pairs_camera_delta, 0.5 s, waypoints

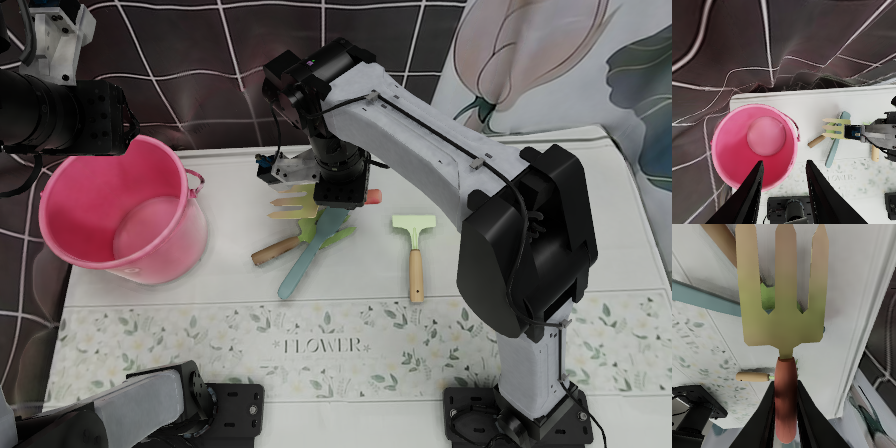R 20 -39 650, 14 40 91, 13 -91 38, 22. L -246 -106 482, 6 -11 99, 100 1 -6, 45. Camera 700, -4 -40 -92

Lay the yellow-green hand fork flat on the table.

R: position x=+100 y=+21 z=-2 rotation rx=+8.1 ry=+8.4 rz=+27.2 grip=-22 | L: position x=+0 y=+0 z=-1 rotation rx=-0.1 ry=+0.1 rz=-0.1 grip=+1
